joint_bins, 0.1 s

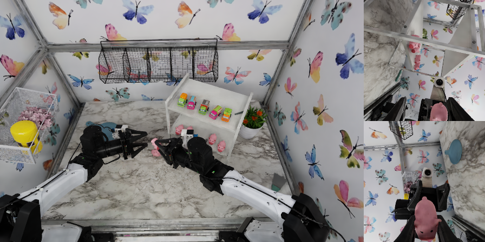R joints 47 72 47 14 -10 91, 269 18 279, 55 82 -18, -16 -12 -98, 26. L joints -16 76 42 21 50 -91, 317 83 247, 39 -91 -16, 24 -6 97, 52. Camera -122 -61 893, 63 -1 -77, -1 -100 0

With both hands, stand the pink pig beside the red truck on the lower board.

133 120 125 124 132 115 64 125 126 123 136 127 137 152
